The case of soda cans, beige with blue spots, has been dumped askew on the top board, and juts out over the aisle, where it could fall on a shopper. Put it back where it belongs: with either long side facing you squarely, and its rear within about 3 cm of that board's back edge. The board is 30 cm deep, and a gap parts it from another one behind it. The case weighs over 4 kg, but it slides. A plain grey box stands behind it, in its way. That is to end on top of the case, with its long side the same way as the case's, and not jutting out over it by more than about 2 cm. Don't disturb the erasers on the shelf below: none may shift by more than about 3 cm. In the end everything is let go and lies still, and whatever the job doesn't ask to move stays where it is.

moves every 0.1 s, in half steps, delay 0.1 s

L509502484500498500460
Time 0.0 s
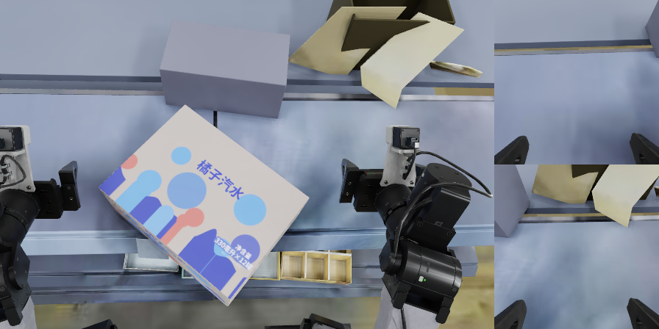C565 R567654325496554584600501504092 L429655318497555584600500503092

L517502471500498500460
L535506446500500500460
L546504424502500500460
L542502426502498500460
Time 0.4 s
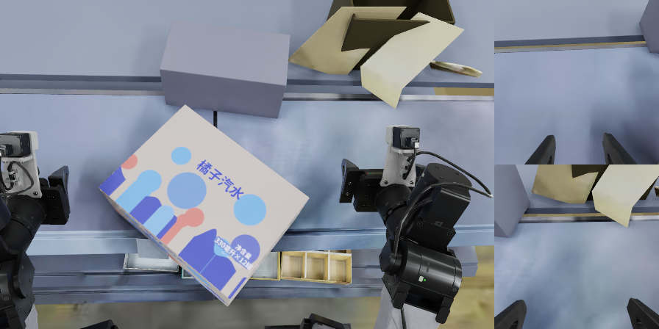C565 R567654325496554584600501504092 L433655315499555584600500501034

L540506426500502498475
L540512430498506498494
L537520436494508498500
L547522438496516498500
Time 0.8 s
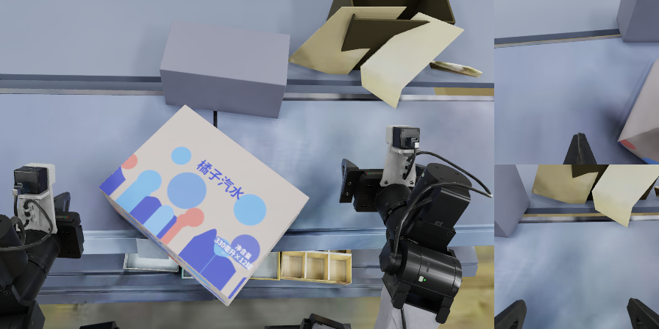C565 R567654325496554584600501504092 L442655304504553585600500495000

L551520438498522498500
L557524445500530498500
L556520453502532498500
L554522467500532498500
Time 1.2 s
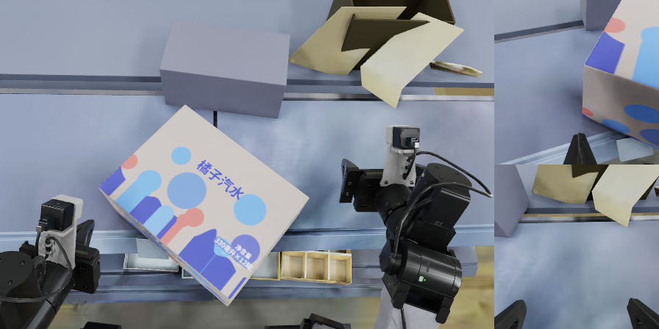C565 R567654325496554584600501504092 L452657294520552583597500476000

L554518471502532498500
L548514468502530498500
L546510466504532498500
L538504466502530498500
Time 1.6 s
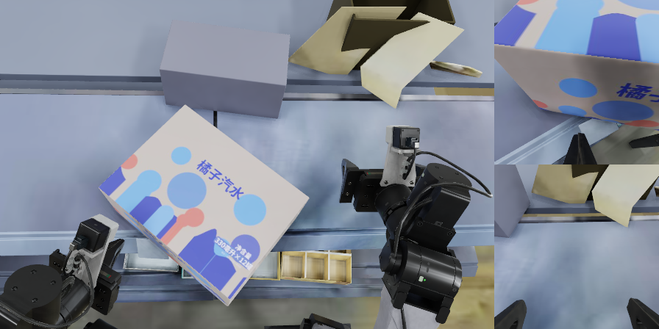C565 R567654325496554584600501504092 L464662288541554574588500452000

L534506464500528500500
L538506460500532500500
L540512454500534500500
L538516462502530496500
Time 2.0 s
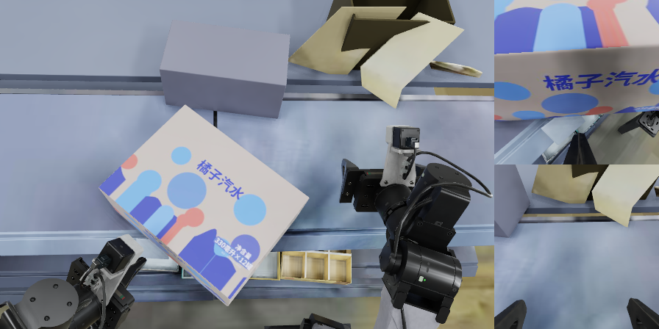C565 R567654325496554584600501504092 L473663281557555561573500432000

L544516464504530492500
L549510472509526486500
L559494479513524479500
L553480491513516475500
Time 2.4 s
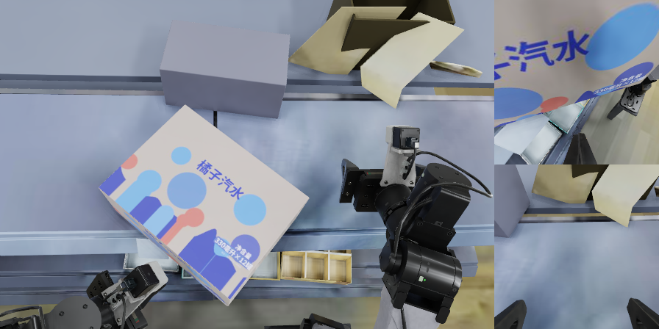C565 R567654325496554584600501504092 L481670272568557546555501416000

L546470498513508471500
L542466500512504469500
L538468498511506471500
L532468502509502472500
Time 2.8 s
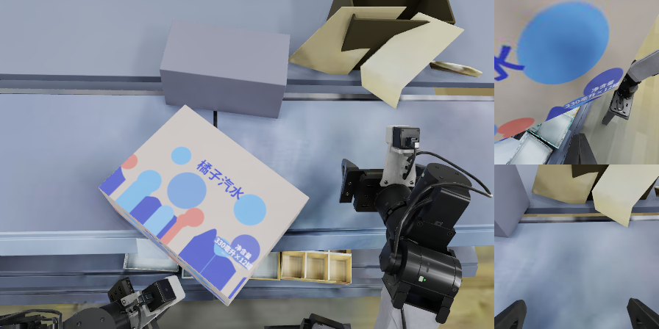C565 R567654325496554584600501504092 L488672270575552540546501411000

L528466503509500474500
L520466503507500478500
L518468503507498478500
L518470503507496478500
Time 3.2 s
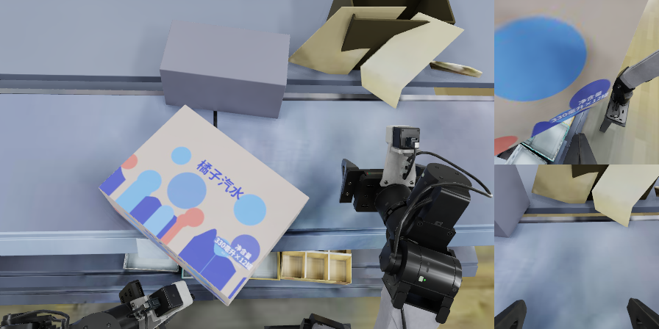C565 R567654325496554584600501504092 L491672269579547539543501410000

L520474501507498478500
L518472505505496478500
L510470508503494480500
L506468508503494482500
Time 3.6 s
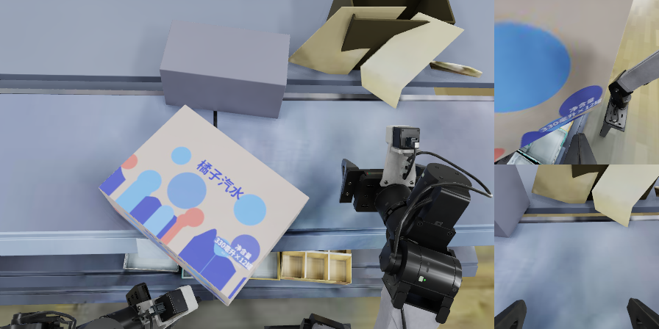C565 R567654325496554584600501504092 L494672268581544538542502409000

L504470506501494482500
L504472506501496484500
L502474506501496484500
L502474506501496486500
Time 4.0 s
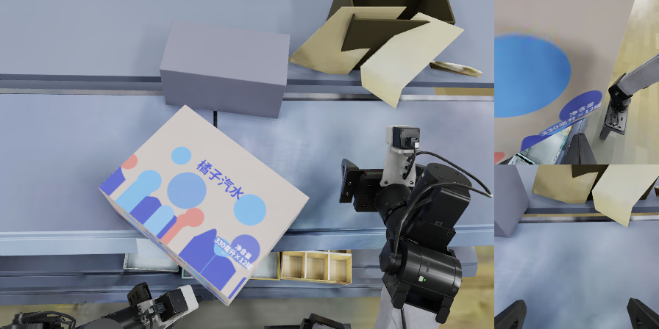C565 R567654325496554584600501504092 L495671268582543539542502409000

L502478504501496488500
L502484504500496492500
L500490504
L498496502
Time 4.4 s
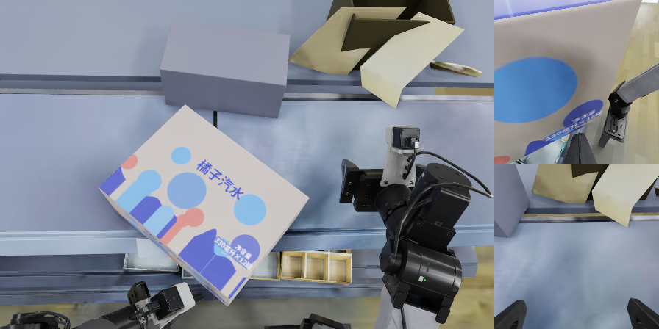C565 R567654325496554584600501504092 L495669269583538540544500410000

hold
hold
hold
hold
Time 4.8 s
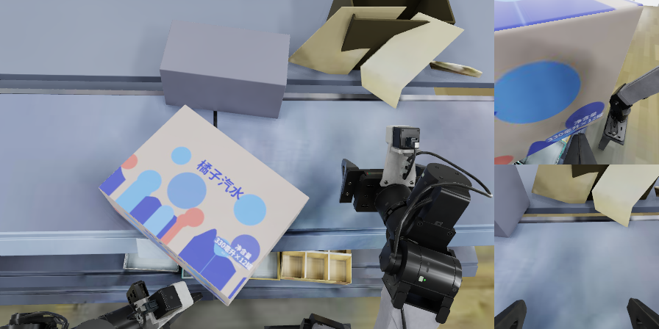C565 R567654325496554584600501504092 L495668269583537541545499410000

hold
R500500502500500500460 L506502508502496502500
R498500506502498500460 L509502516502492502500
R497500512504498500460 L516504531502484502500
R495500518506496500460 L526506543504478504500
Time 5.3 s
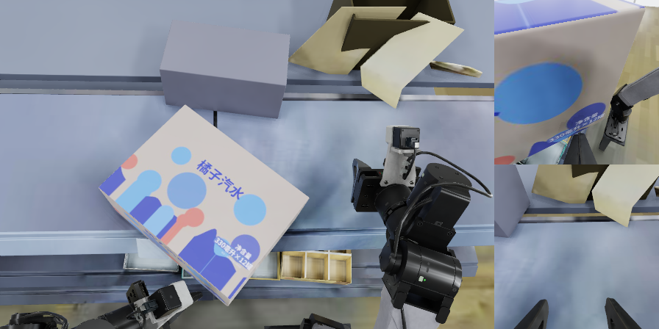C565 R567654325496554584600501504048 L495668270583537542546499411000

R493496528510492501460 L529508554506472506500
R488490535516490501477 L529510556506468506500
R484486543518486501495 L531510564508462506500
R478482547522484501500 L536510576510452506500
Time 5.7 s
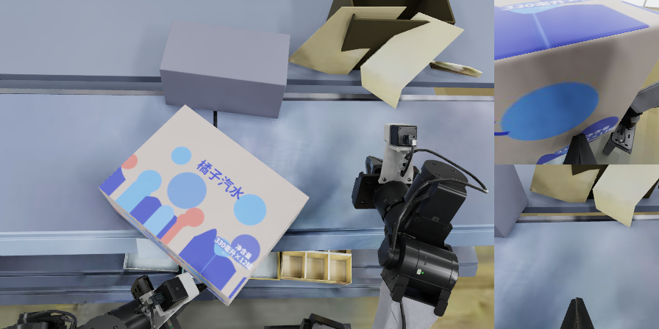C565 R567657328495554584600502505000 L496667273580536547551500414000

R475478553524482501500 L540508584512446507500
R475480557526482503500 L538506588512442507500
R500500500500500500500 L500500500500500500500
R500500500500500500500 L500500500500500500500
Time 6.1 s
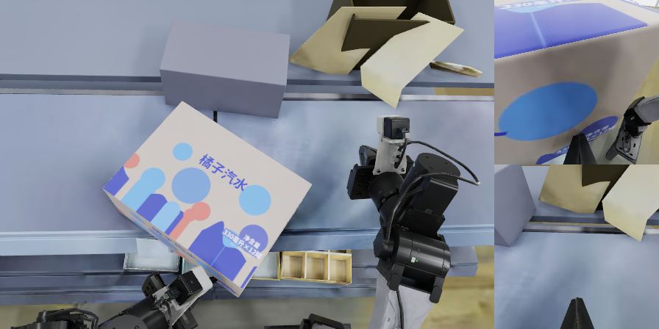C565 R565657333490549587599502511000 L500668276576537553557500418000

R500496494 L489502489
R498492498 L494506492
R500492498 L494508496
R500492498 L494510504
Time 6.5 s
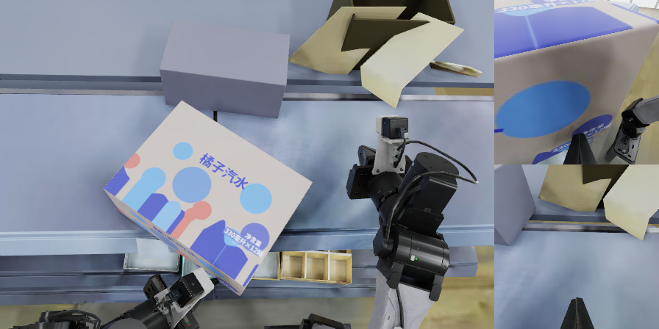C565 R565658333490550586599502511000 L501667275577536553556500417000

R498492498 L494510504500498506500
R498492498 L494510504
R500492498 L494512504500498506500
R500492498 L496512502
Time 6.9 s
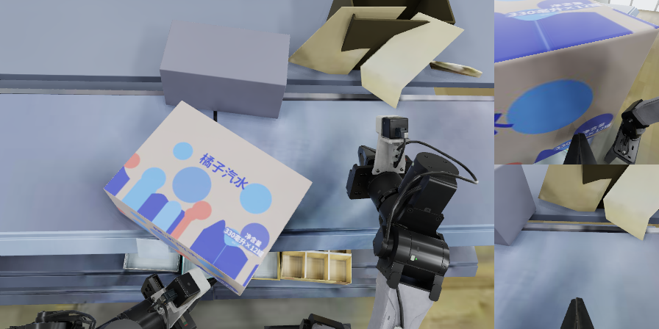C565 R565658333490549586599502511000 L500666275577535553557499418000

R500494498 L496512500
L496510500
L496510502
L498506502
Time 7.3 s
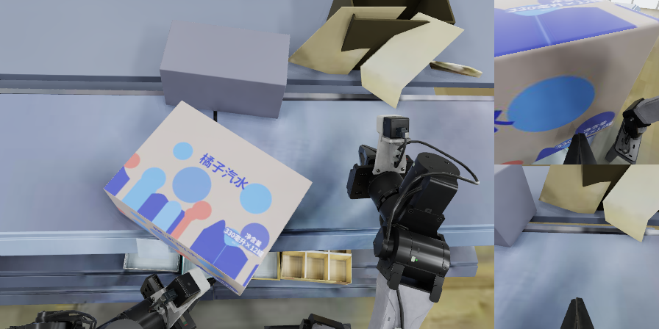C565 R565657333490549587599502511000 L500667275577536553557500418000

hold
hold
hold
hold
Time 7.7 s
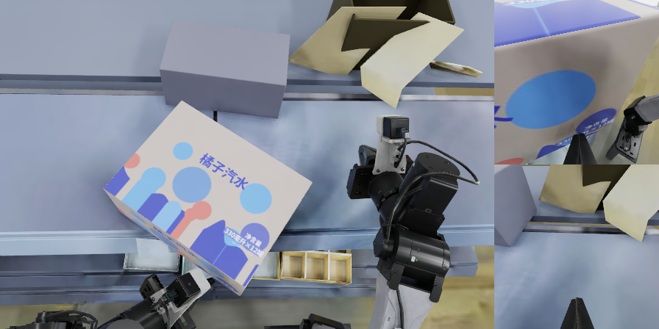C565 R565657333490549587599502511000 L499668275576537553557501418000

hold
R498498502 L502502506500498500500
R498498504 L503506512500496502500
R498498510504498500500 L505510522502494504500
R495500514506496500500 L511516529502492508500
R493500524508494500500 L517516527502492508500
R490500532510492502500 L520516533506490508500
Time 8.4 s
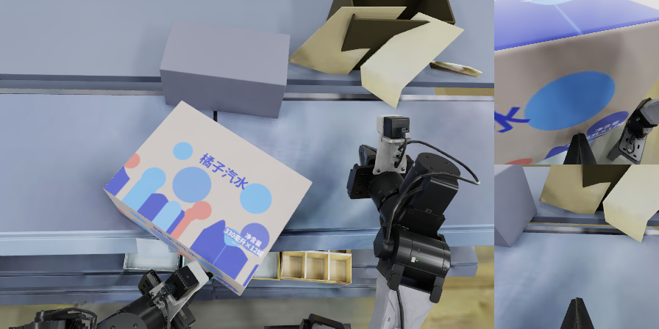C565 R565656333490548587599501511000 L498668277574537555560500420000

R486500539512488503500 L524516537507486510500
R482502545514486503500 L528514541507482510500
R479502553516482505500 L534514546509476510500
R479504557516482505500 L540512550510472508500
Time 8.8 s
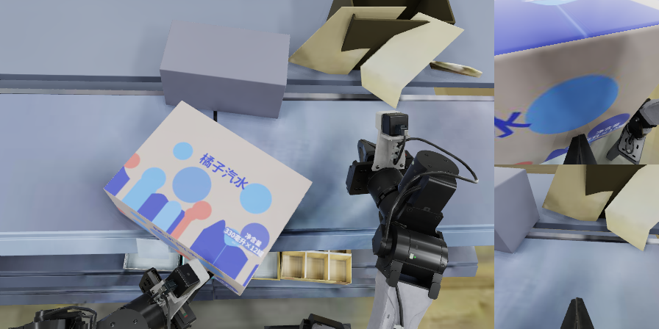C565 R564656336487545589599501514000 L499668278574538555560499420000

R479502559518480505500 L543510556510466508500
R475500559518480505500 L545508560510462504500
R473498559520478505500 L543504564510456502500
R500500500500500500500 L500500500500500500500
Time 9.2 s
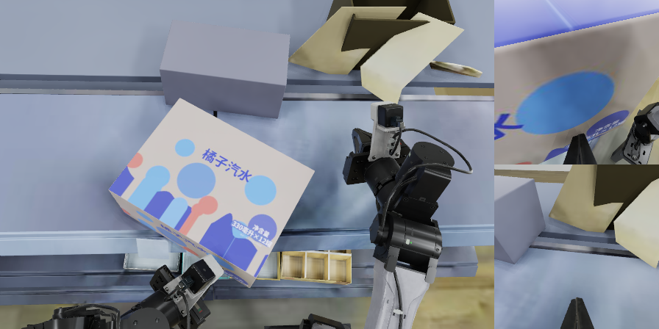C565 R562656342481539590598501520000 L502669280571539559563502423000

R500500500500500500500 L500500500500500500500
R500500496 L496500498
L502504498
L502504498
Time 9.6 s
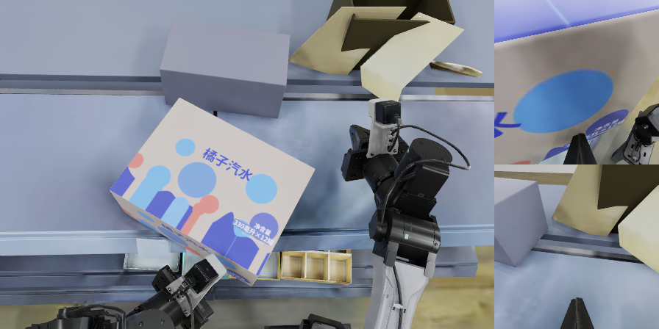C565 R561656343480539590598502522000 L503669280570540560565502424000

R500498504504498500500 L507502488500510500500
R498496508504496500500 L513500479500516498500
R495498522508490502500 L523500471500522498500
R488496533512484503500 L532498468500526496500
R484498549518478505500 L542496470500522496500
R483504561520474505500 L549490474502518496500
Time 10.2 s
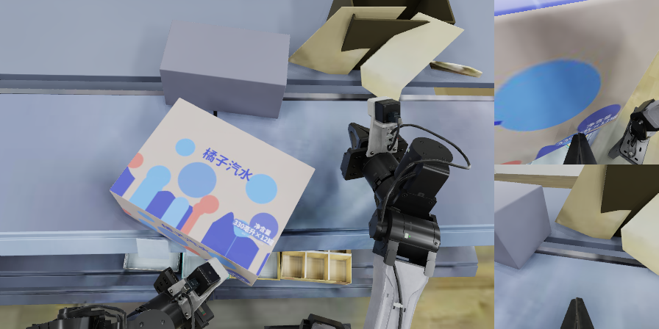C565 R560655344476536590597502525000 L504671278572541556561501421000

R481508567522470507500 L545484484502512492500
R479506569522468507500 L538480492504508492500
R475502565524468507500 L526470507507500488500
R473502561524466509500 L515460517509494484500
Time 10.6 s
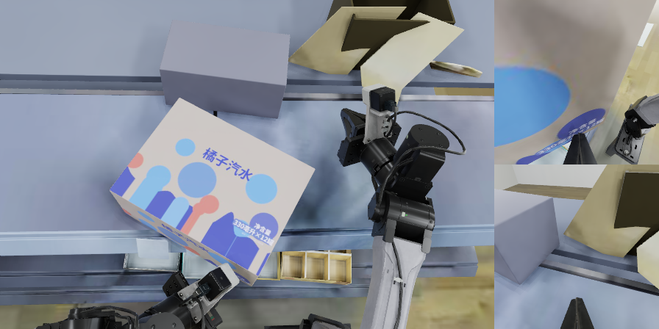C565 R557656353464528589593503536000 L508672277573543553558502419000

R465504556522464509500 L510454531511484485500
R459506554519462511500 L506448542513478483500
R449510552517458513500 L505446550515472483500
R443514551515456513500 L505442558517466483500
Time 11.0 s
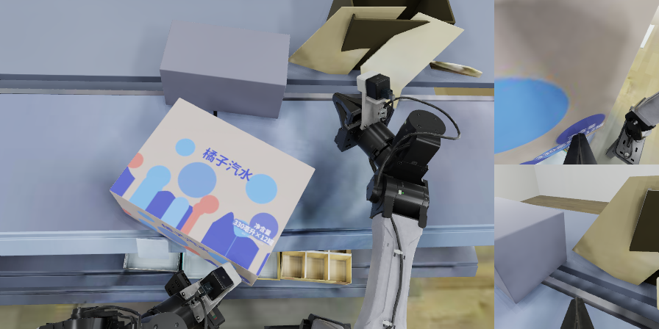C565 R554656361451519585587502549000 L508671277573542554559502419000

R433516549515452513500 L507442562517464481500
R432514547515450515500 L507442566517460481500
R436508539515454513500 L508444571517458481500
R442500533515456513500 L510444573517454481500
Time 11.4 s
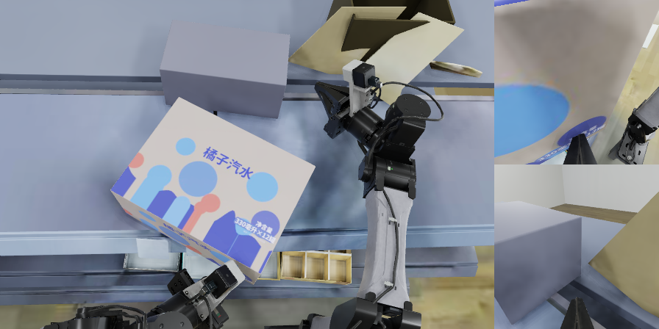C565 R546660369434512574575505566000 L510671278571542556561503421000

R453490522514464509500 L510444575517452481500
R461486514514472509500 L508446577517450479500
R474490505510480504500 L506446576517450479500
R482496503506486504500 L504444576515448479500
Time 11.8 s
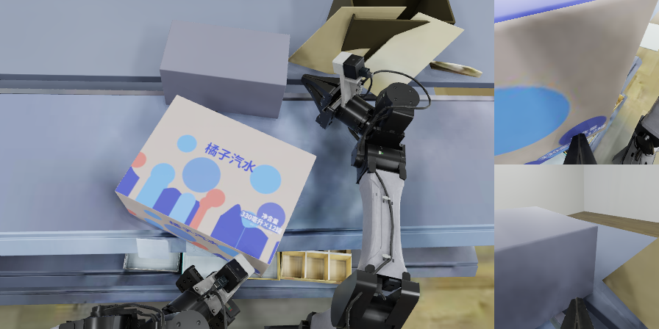C565 R540660373424505565565504576000 L512670281567541562566505425000

R488502503502490502500 L504446576515448479500
R492506506500492502500 L502446576515446479500
R492508508500494502500 L498446576517446479500
R492512508498494502500 L494446576517444479500
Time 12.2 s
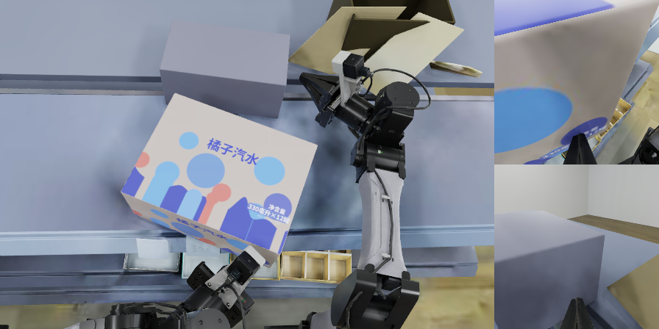C565 R539658372422503563563502578000 L516670285561540568573504432000

R494512508498494502500 L492446576517444481500
R496508504 L488448576517442481500
L486450573517442483500
R498494498 L482454571517442483500
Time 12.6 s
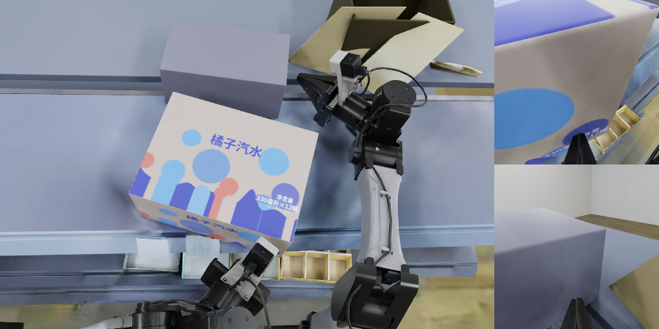C565 R538660373420503560561504579000 L520669289553539576581504441000

R500494498 L478454571517440485500
R500496500 L476456571517440487500
L470456573517438487500
L466458572519438489500
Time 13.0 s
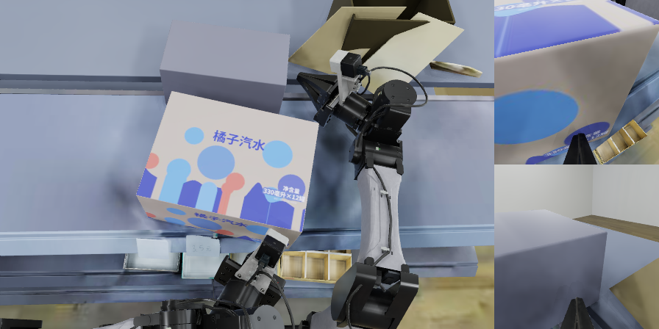C565 R538659373420503560560503580000 L524668292543537582588502452000

L460460574518440491500
L456460576518440493500
L454462576518444495500
L452462576520448497500
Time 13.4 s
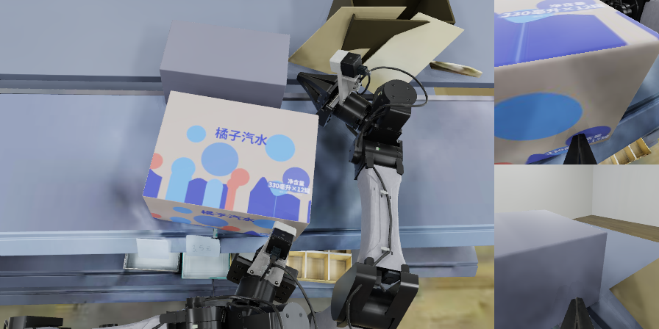C565 R538659373420503560560503580000 L526667295534536587593500464000

L452464570520454497500
L453466566520460499500
L462470544516472501500
L473474525512484503500
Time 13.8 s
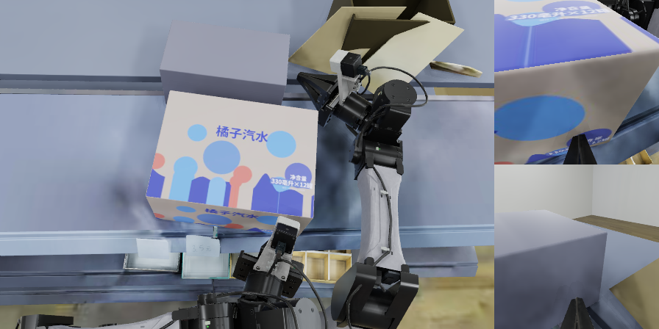C565 R538659373420503560560503580000 L528667297531536588595499468000

L478476509508492504500
L482480497506498504500
L487482489504502504500
L489482483502506504500
L491484482500506506500
L493484478500508504500
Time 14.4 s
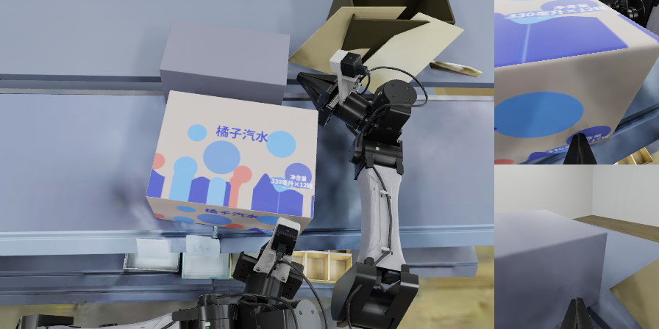C565 R538659373420503560560503580000 L528667296531536588594500467000

L495482476498510504500
L497484478498510502500
L497484478496510502500
L499486476496512502500
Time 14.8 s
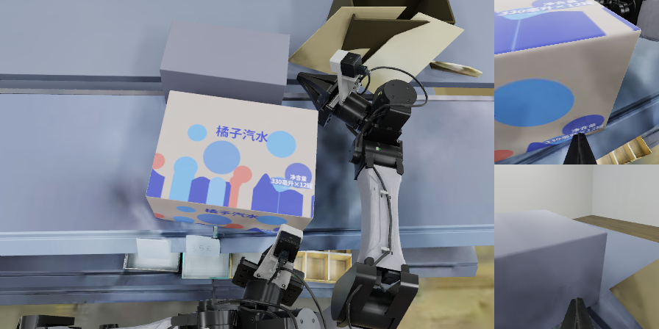C565 R538659373420503560560503580000 L528667293532537587593502464000

L497486482496510500500
L497486486498508500500
L495484490498506500500
L492484492
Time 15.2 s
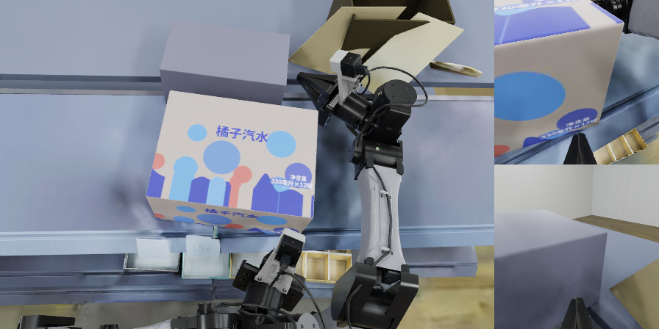C565 R538659373420503560560503580000 L529667292534538586592502462000

L492484492
L492484492
L492484494
L494486496
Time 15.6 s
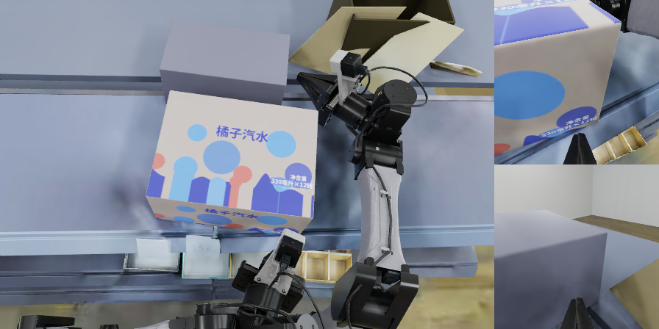C565 R538659373420503560560503580000 L528667291535539585592502461000

L496492498
hold
L502504500
L502504500
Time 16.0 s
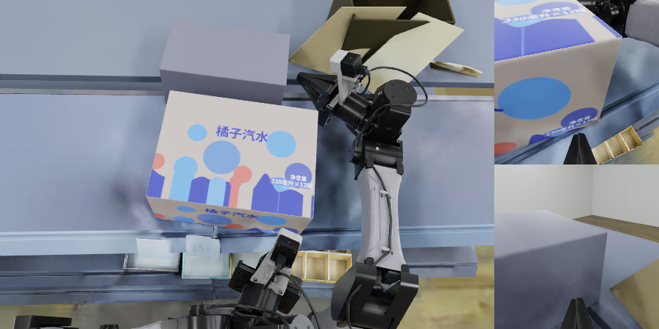C565 R538659373420503560560503580000 L527665291537539585592501460000

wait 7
L500500500500500496500
L498498500498500492500
R500502498498496500500 L494488500497504484500
R500502498498494500500 L488478497495508476500
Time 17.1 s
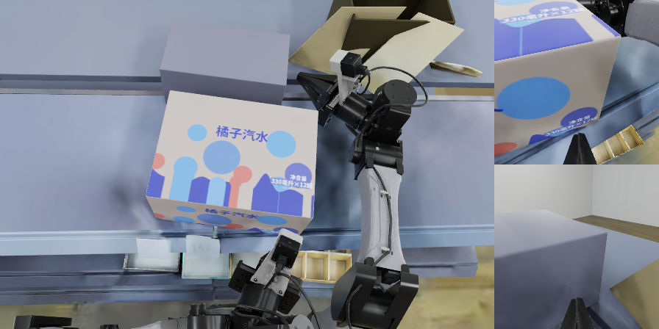C565 R538659373420503560560503580000 L527665291537539584591501459000

R498502498498490502500 L482450499494512464500
R498508498498486502500 L482422503492516458500
R500514498496486502500 L486406509492518458500
R500512498496488502500 L489402513492518462500
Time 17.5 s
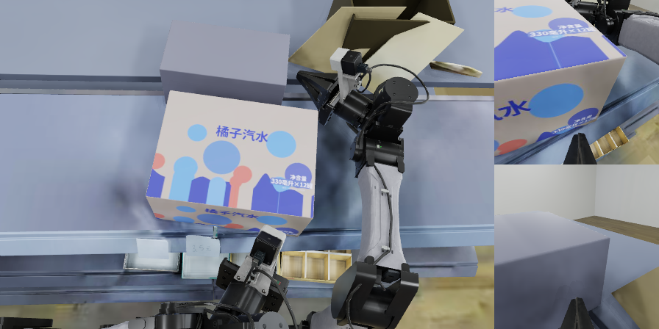C565 R538658373418502558558503582000 L523659290546537580588489454000

R500508496498488500500 L495394512492518464500
R500506494498490500500 L502418506495516472500
R502508496498492500500 L496422510495514474500
R502512496498492500500 L491428514493514476500
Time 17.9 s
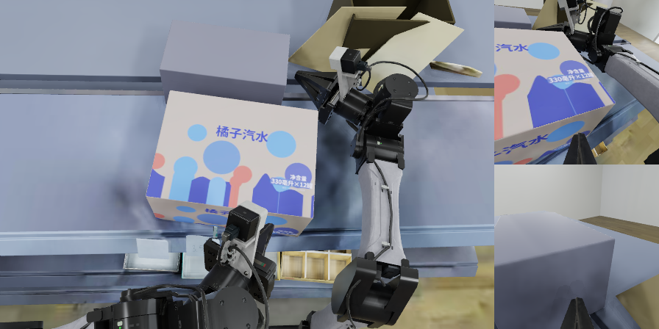C565 R537658373416502554554503584000 L521645292556532576582474450000

R504512498498492500500 L485416521491514472500
R504510498498492500500 L478422531488514467540
R506506498498492500500 L480442539484514469540
R506502498 L495472530485514477531
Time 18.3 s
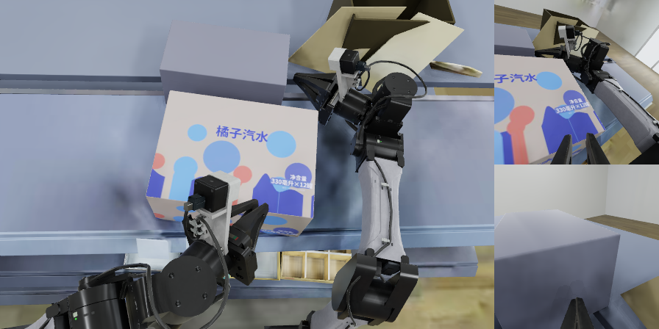C565 R536660373414503551551505586000 L515631297563524574576460449027

L494484534483512475507
L490492544481510471500
L488490541483508471500
L488486545486508469500
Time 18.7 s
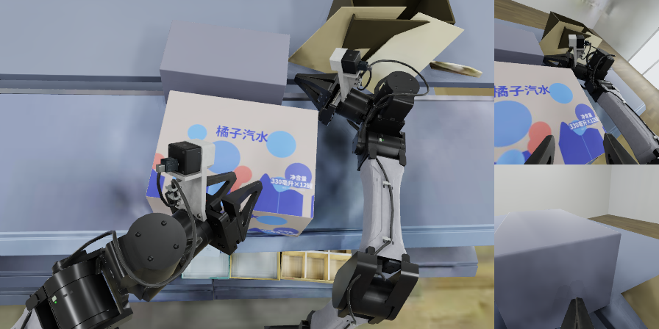C565 R537660372413503549549505587000 L509630306564525573573450453045

L486478547490510463500
L483472551492508464500
L481468557494508464500
L483462557496512462500
